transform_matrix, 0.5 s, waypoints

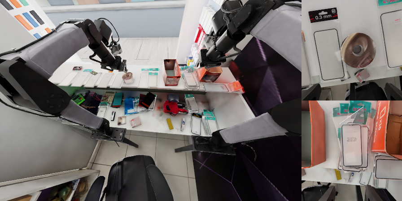R 339 -212 510, 41 4 -91, 10 -99 0, 44. L 338 267 473, 35 -6 -93, -14 -99 1, 92. Camera -82 5 803, 53 10 -84, 11 -99 -5
right matrix: 0.907 0.101 0.409 0.339 0.093 -0.995 0.039 -0.212 0.411 0.003 -0.912 0.510; gripper: 0.044
left matrix: 0.925 -0.145 0.352 0.338 -0.132 -0.989 -0.060 0.267 0.357 0.009 -0.934 0.473; gripper: 0.092

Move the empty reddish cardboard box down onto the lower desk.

right matrix: 0.901 0.119 0.417 0.392 0.110 -0.993 0.046 -0.123 0.420 0.004 -0.907 0.491
left matrix: 0.930 -0.162 0.329 0.345 -0.151 -0.987 -0.060 0.253 0.334 0.007 -0.943 0.456
